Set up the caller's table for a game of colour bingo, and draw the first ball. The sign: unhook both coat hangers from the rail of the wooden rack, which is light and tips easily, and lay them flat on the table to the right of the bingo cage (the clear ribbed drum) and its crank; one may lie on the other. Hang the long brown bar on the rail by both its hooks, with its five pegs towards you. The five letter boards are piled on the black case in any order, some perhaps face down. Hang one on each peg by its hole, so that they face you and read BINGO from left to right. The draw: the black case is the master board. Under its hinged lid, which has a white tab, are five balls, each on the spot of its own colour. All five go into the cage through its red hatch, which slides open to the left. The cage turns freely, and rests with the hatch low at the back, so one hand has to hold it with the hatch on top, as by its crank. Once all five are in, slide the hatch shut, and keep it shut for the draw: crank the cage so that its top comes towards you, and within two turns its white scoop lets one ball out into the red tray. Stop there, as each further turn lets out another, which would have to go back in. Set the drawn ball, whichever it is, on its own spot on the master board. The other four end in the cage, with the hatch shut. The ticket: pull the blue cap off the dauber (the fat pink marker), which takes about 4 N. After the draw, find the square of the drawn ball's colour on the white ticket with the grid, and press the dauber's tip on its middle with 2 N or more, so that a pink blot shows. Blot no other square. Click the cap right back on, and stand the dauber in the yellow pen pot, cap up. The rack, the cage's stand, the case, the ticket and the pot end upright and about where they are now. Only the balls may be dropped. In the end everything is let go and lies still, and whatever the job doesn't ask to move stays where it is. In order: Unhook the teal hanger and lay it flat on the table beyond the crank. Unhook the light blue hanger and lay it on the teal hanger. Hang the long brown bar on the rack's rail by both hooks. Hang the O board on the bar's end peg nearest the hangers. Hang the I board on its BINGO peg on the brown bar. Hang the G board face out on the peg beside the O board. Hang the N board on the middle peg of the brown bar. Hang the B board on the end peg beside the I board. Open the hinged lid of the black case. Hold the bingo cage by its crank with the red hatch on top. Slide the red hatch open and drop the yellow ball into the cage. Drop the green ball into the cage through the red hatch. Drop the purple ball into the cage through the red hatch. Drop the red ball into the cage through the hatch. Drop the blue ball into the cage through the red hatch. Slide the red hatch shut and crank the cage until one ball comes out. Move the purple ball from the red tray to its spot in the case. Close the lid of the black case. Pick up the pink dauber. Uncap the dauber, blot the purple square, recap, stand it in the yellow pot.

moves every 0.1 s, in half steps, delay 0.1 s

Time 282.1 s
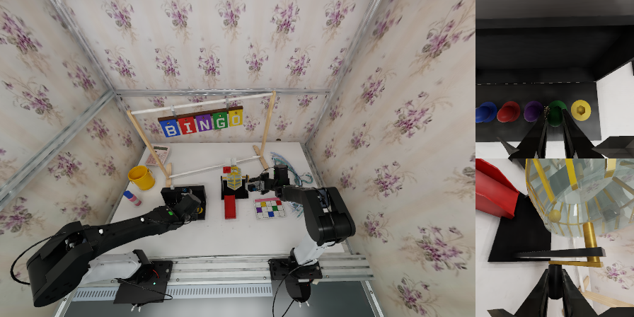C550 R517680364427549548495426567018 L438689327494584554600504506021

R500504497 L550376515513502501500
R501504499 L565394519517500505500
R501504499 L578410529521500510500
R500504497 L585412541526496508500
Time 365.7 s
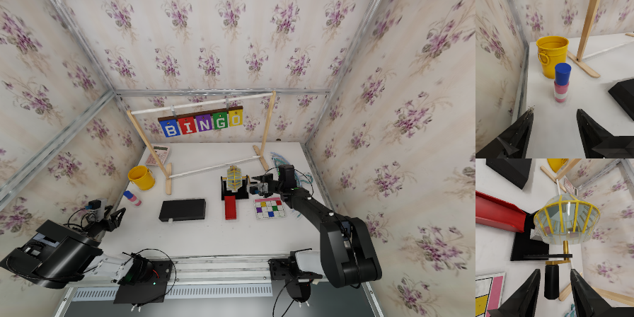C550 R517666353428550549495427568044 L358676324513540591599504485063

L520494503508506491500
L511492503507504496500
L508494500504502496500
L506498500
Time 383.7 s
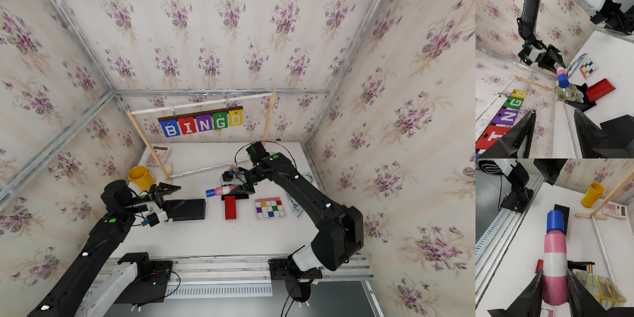C550 R490644329425566492476485596032 L448630318595505531508591460056

L514516503550508518500
L517516503548506516500
L520518503545506516500
L524516507534504514500
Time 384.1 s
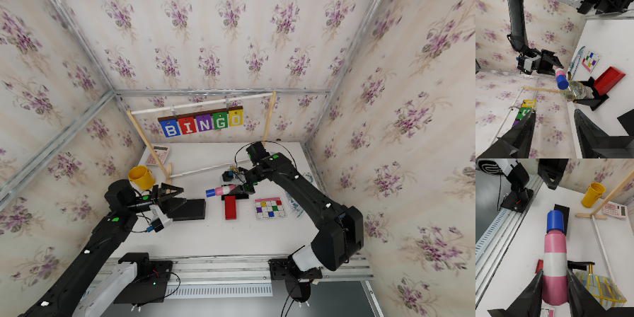C550 R490644329425566492476485596032 L451631317596505528499599484056

L526514511521500510500
L523512514511498505500
L519512512506496503500
L516510513503496503500
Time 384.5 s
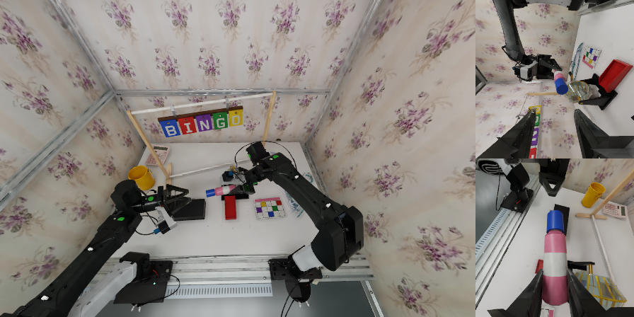C550 R490644329425566492476485596032 L455632317596506526495600498056

L517510511
L517508511500496503500
L514510511
L507510510496496501500
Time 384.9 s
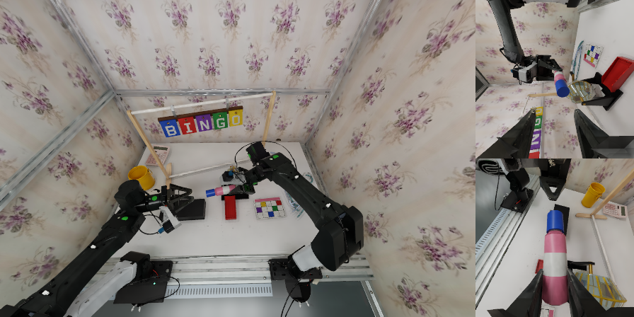C550 R490644329425566492476485596032 L457632318596505526494600501056

L503510508493496502500
L501510504493498502500
L501510504493498502500
L501510501493498502500
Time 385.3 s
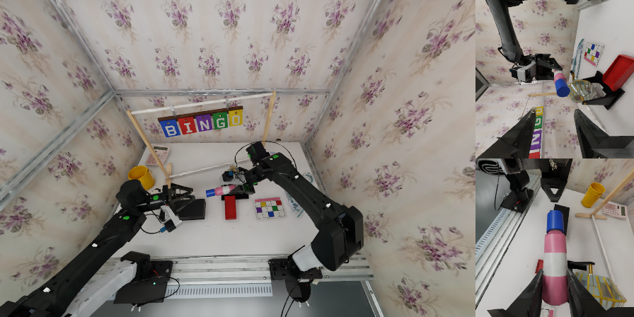C550 R490644329425566492476485596032 L458632319596506527494600502056

L501510501493498502500
L501508501493500502500
L500508500493500502500
L500506500493500502500
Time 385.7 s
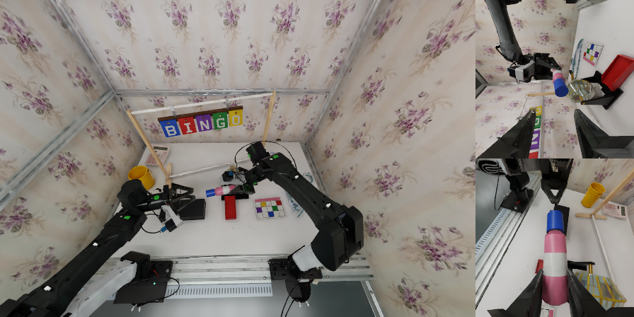C550 R490644329425566492476485596032 L458633319596506527493600501056

hold
hold
L500496500
L501494501
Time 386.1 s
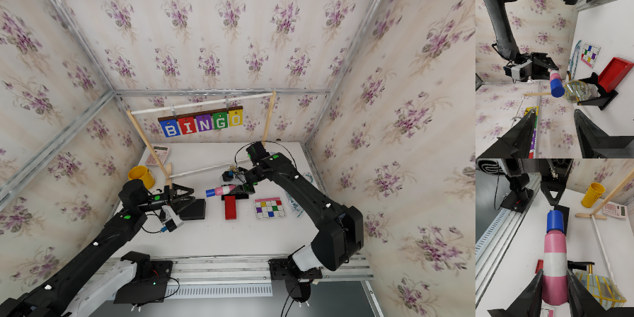C550 R490644329425566492476484596032 L458634319596508527492600497056

L501494501
L501492501
L501492501
L500494503
L499496501
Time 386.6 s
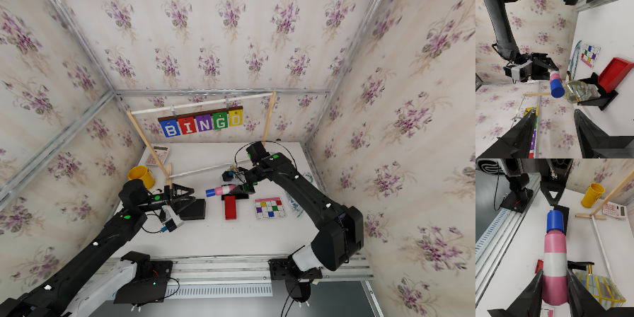C550 R490644329425566492476484596032 L459634319596508527492600497056

hold
hold
L518502504
L538506507
L552508509
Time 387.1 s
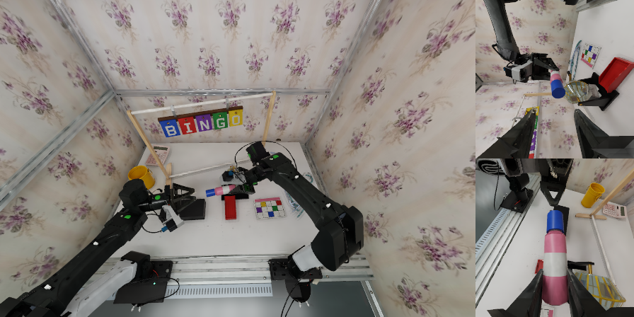C550 R490644329425566492476484596032 L460634319596508526492600498056

L550508515503496497500
L530504518503492497500
L524502518504490496500
L521498515506492497500
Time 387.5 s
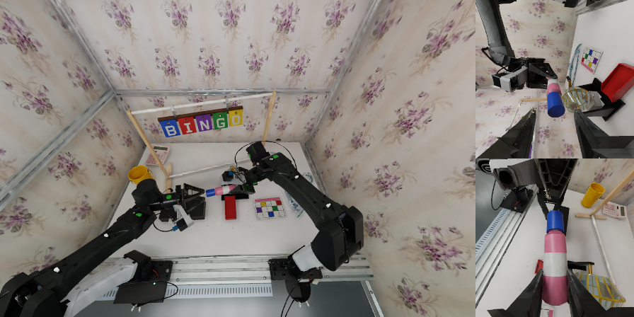C550 R490644329425566492476484596032 L468636320597509524492600497056

L524504512503494497500
L514506511
L513500510
L511500508
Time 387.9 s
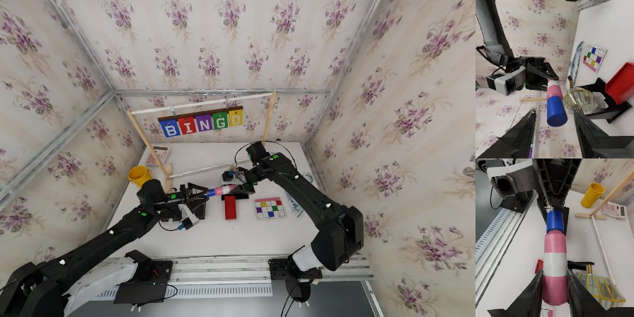C550 R490644329425566492476484596032 L471636321596508526492600498056

L516500507
L517500508
L517496508
L511492508
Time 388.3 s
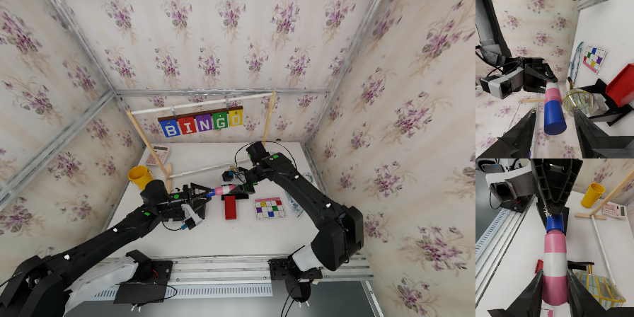C550 R490644329425566492476484596032 L474638322596508526492600497056

L506490506
L501490504
L501494504
L501494501
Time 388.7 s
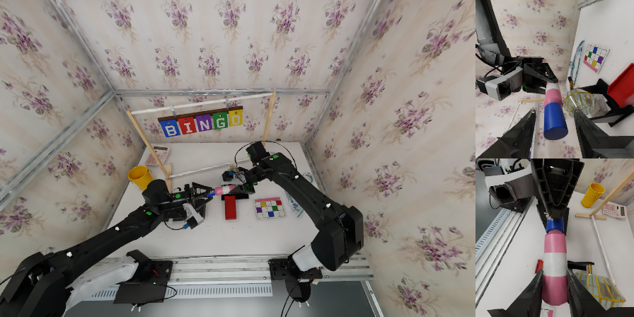C550 R490644329425566492476484596032 L475637322596508527492600497056

L501494501
L501494501
hold
hold
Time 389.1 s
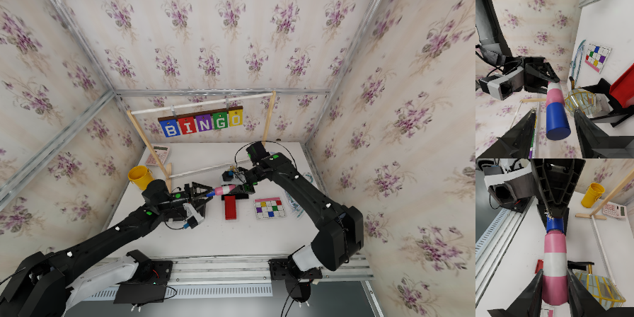C550 R490644329425566492476484596032 L475637323596507527493600498056

hold
hold
hold
L500502500499500501464
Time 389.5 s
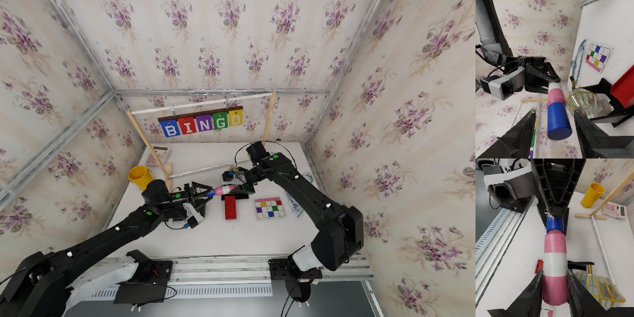C550 R490644329425566492476484596032 L475636323596507527494600499056

L500502500499500501464
L500502500499500501481
L500500500500502500493
L499500499500502500493
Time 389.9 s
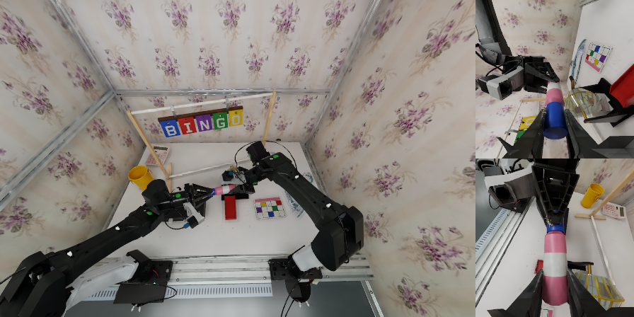C550 R489644329425566493477484596032 L475637323596507528493600498028

L500500500500500500493
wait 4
R507504501
R513504501
R513504501
R517504500
R520504503
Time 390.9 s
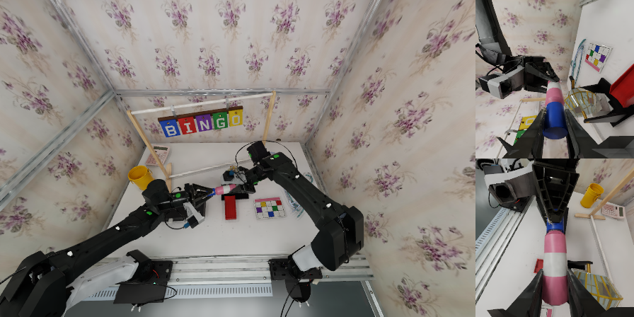C550 R490644329425566493476483596032 L475637323596507528493600498028

R521504501
R525506502
R528508505
R525508502
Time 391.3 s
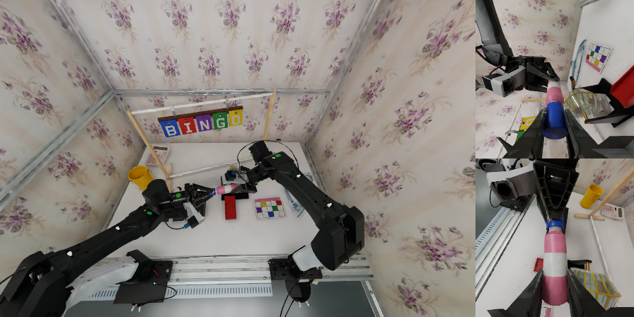C550 R492644330424565493476482595032 L475636323596507527493600498028

R523506503
R520506500
R517504497
R517504497
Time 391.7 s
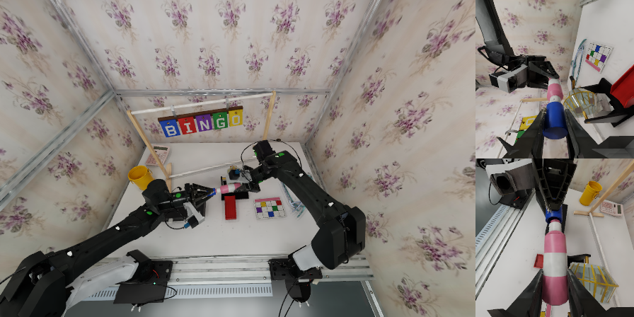C550 R495644331425566494477483596032 L475636323596507528493600498028

R517504497 L500502497
R514504497
R510502496
R504502493494498503490
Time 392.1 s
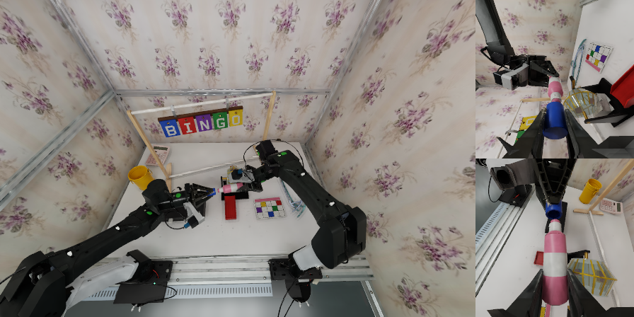C550 R498645332425566494477482596032 L475636323596507527493600498028

R501500493494498503490
R500500494494498503490
R500500494494498503490
R500500494494498503490
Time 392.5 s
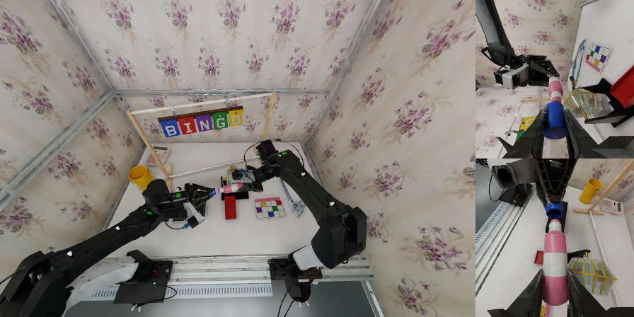C550 R498645332425566494477482596032 L475636323596507527493600498028

hold
hold
hold
hold
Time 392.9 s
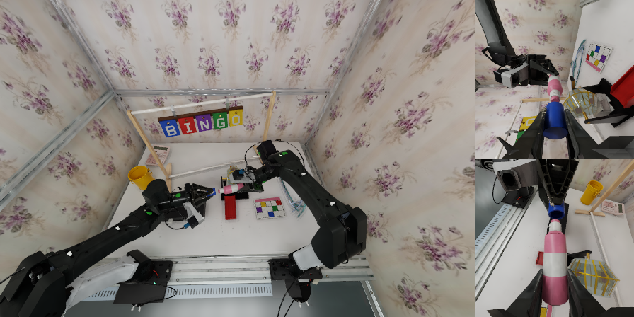C550 R498644331425565492476484596032 L475636323596507527493600498028

R500504503
hold
hold
hold
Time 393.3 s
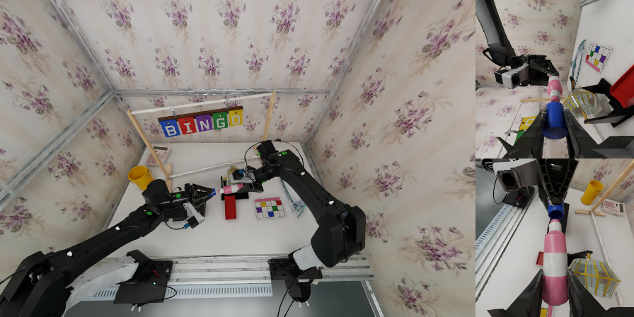C550 R498645331425565492476484596032 L475637323596507527493600498028

hold
R523506505503498494490
R547512509506496491490
R561524506512490479490
R562538496518484467490
R558548489523480456490
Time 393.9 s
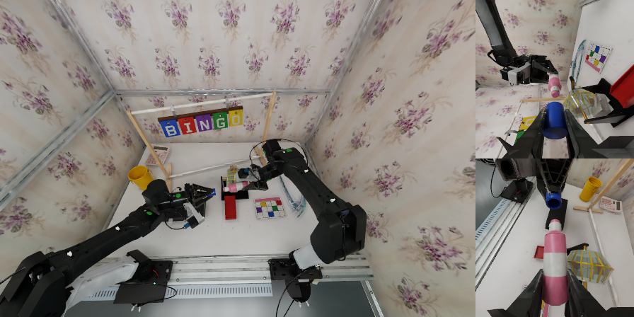C550 R504645334426567494475481595032 L475637323596507527493600498028

R561554486525478449490
R563554489528478446490
R563550486527480443490
R559544485527480443490
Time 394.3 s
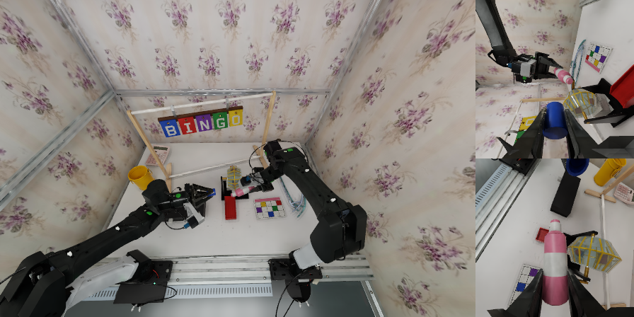C550 R511651334441581496462476589032 L475637323596507527493600498028

R558540481529482442490
R555532484529484442490
R552528487532488442490
R551522494533490440490
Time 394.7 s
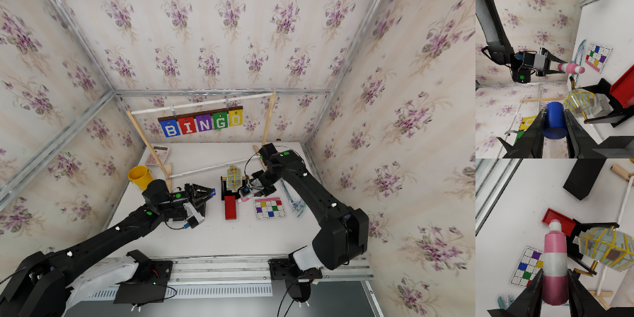C550 R516656332462592502448476582032 L475637323596507527493600498028

R551520496533492440490
R548516502536494440490 L500500500500500500504
R548512505537496441490 L500500500500500500490
R547506506539498440490
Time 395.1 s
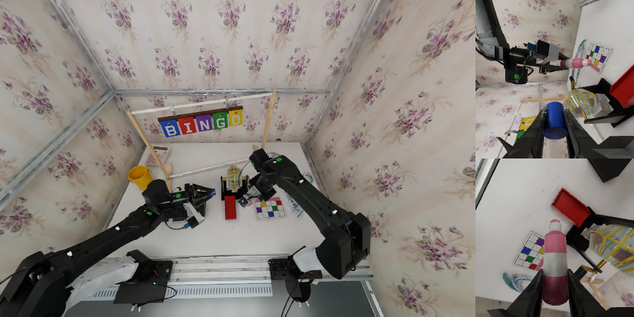C550 R519658330484598512435481574032 L475637323596507527493600498028

R547500509540500441490 L500500500500500500504
R545498511542502443490
R545496511542502443490
R545494511543504444490 L500500500500500500490
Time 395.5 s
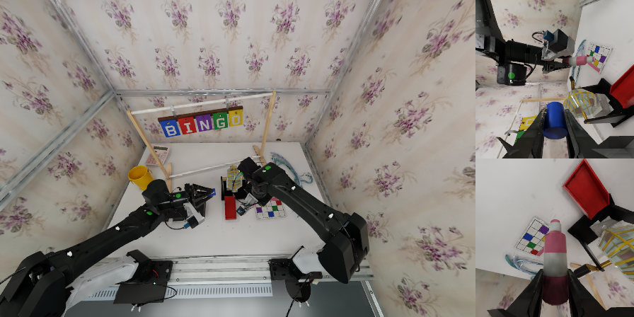C550 R521660330507597525427488567032 L475637323596507527493600498028

R544492512543502444490
R545496514543504444490 L500500500500500500504
R543500516543502444490
R540508516540502447490
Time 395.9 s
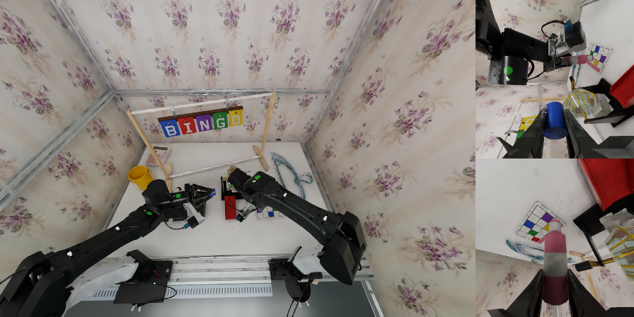C550 R523660330525588540423493564032 L475637323596507527493600498028

R538514515540502450490 L500500500500500500490
R533516515533502463490
R529514517526502473490 L500500500500500500504
R523510517524502481490
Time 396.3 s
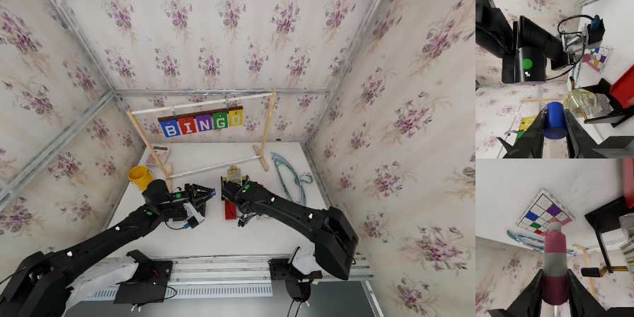C550 R525664329539579548422501562032 L475637323596507527493600498028

R519508515521500484490
R519508512518500484490
R517508511515500484490 L500500500500500500490
R517508508515500484490
